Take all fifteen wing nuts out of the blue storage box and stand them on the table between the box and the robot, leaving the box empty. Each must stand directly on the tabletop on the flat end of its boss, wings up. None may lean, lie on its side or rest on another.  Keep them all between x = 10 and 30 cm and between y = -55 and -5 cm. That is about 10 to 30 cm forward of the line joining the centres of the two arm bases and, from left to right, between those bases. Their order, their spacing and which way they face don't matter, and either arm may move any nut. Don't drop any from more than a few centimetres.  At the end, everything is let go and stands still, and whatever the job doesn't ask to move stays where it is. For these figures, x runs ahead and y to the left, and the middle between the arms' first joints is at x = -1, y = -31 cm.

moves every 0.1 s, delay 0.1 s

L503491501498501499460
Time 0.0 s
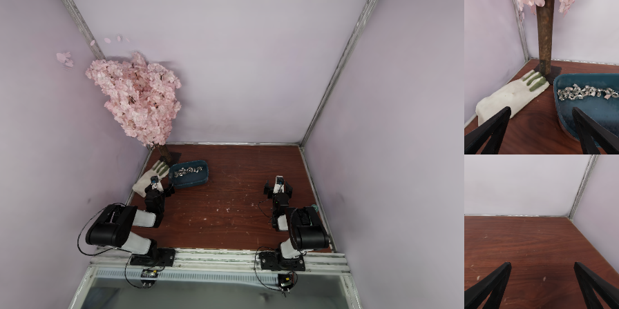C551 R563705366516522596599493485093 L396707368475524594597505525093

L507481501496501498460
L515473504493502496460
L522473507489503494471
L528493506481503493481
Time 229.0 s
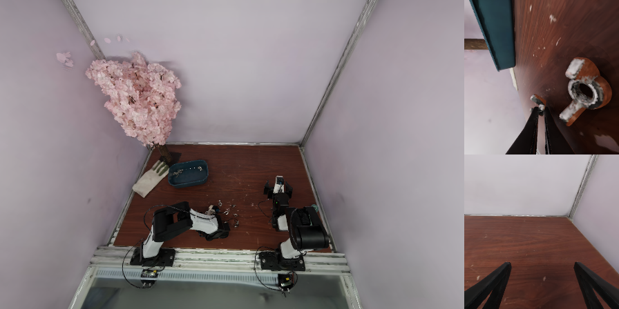C551 R563705366516522596599493485093 L446730327442552563535586462018

L500502498
L500501498
L500501498
L500501498
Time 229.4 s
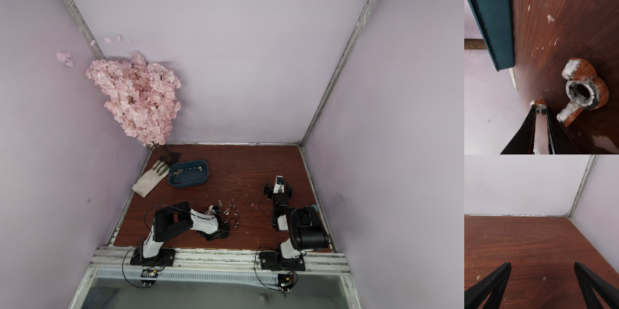C551 R563705366516522596599493485093 L446730327442552563535586462017

L500501498
L500501498
L504498494
L508494490
L512485486
L514477484
L508466489
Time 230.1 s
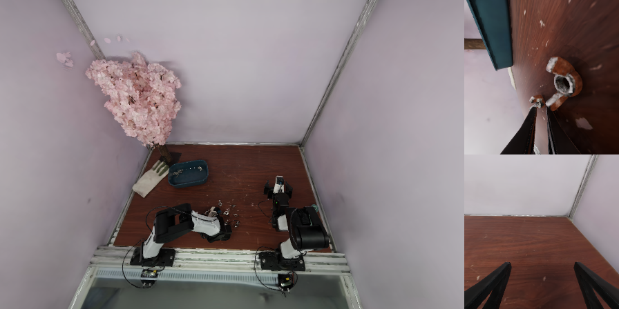C551 R563705366516522596599493485093 L450729324443555562538584460017

L500457495500499502500
L493452505501497501500
L490449513501495499500
L488452521501494496500
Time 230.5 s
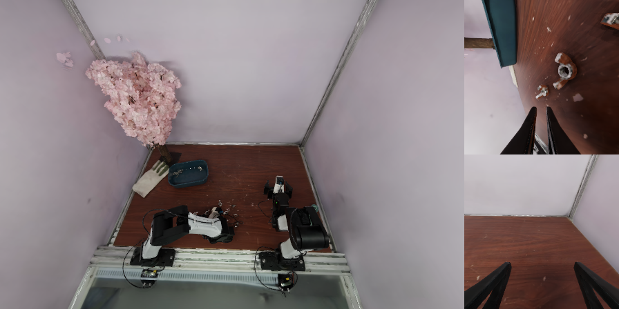C551 R563705366516522596599493485093 L452721323443556560540583460017

L484456526501492496500
L482460528500492496500
L484461528500493496500
L484463529500494495500
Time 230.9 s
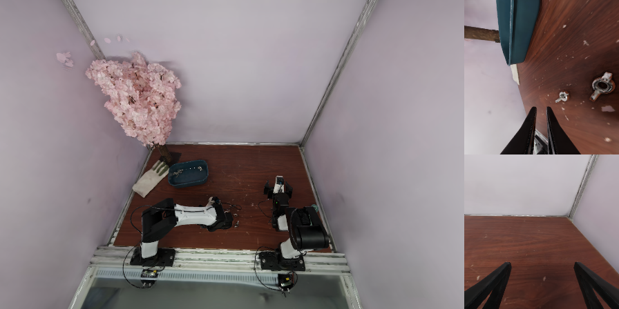C551 R563705366516522596599493485093 L448713331441561553551579466017

L484463529500494495500
L484464530501494494500
L484465530501494494500
L484467530502494493500
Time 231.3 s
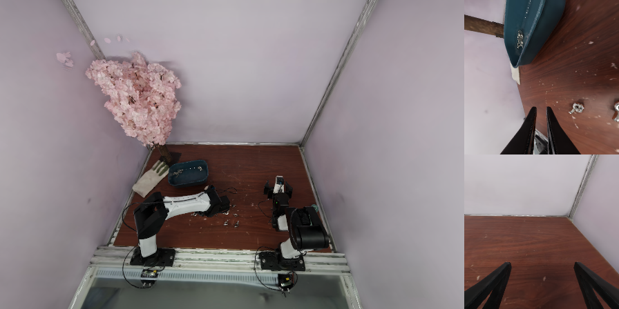C551 R563705366516522596599493485093 L445707340440566546560575471017

L484468531502494493500
L484470532503494492500
L484471533504493491500
L484474534506493490500
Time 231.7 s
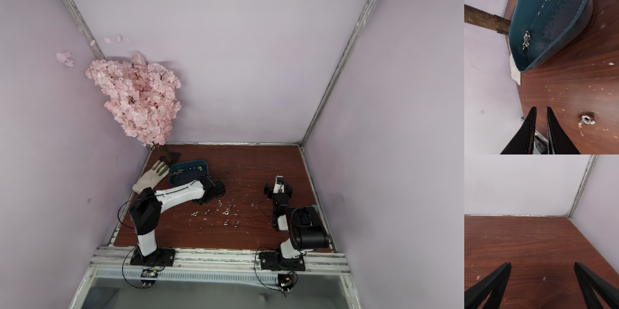C551 R563705366516522596599493485093 L441702350441571540569569478017

L485475535507493490500
L486479536507493490500
L486481537508493490500
L486487537508493491500
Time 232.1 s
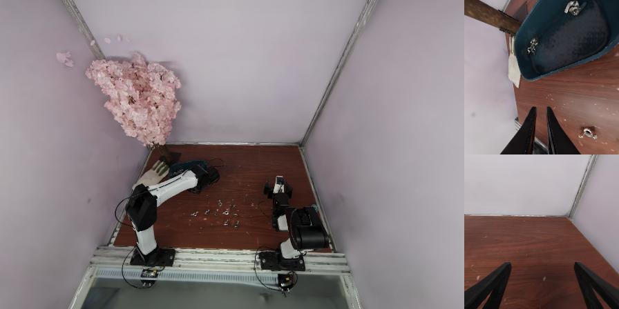C551 R563705366516522596599493485093 L436699361446575537578562489017

L486492537507493492500
L486497537507494493500
L487499538508494492500
L487500538509494493500
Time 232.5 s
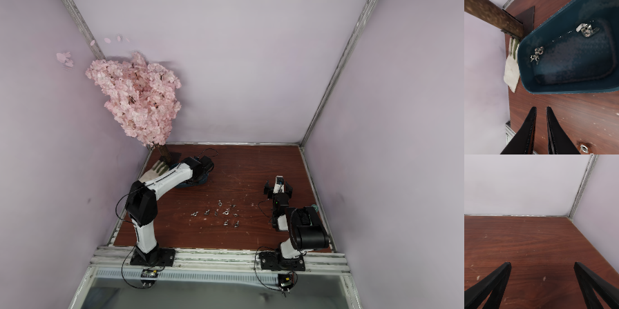C551 R563705366516522596599493485093 L432700370449579534584555498017

L487501540510493493500
L488502540511493493500
L487503540511494493500
L487503539512494494500
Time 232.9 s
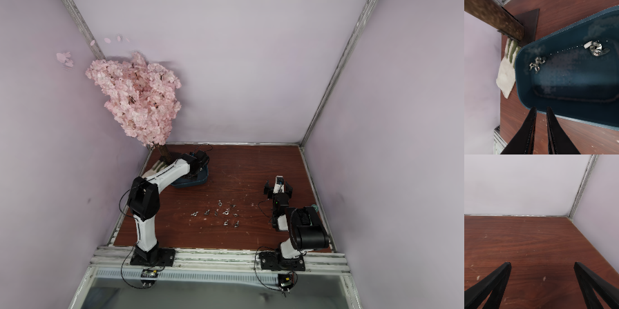C551 R563705366516522596599493485093 L428705380452581534587548509017

L487503540513494494500
L488504540513494495500
L488504539512494495500
L491498531511496497500
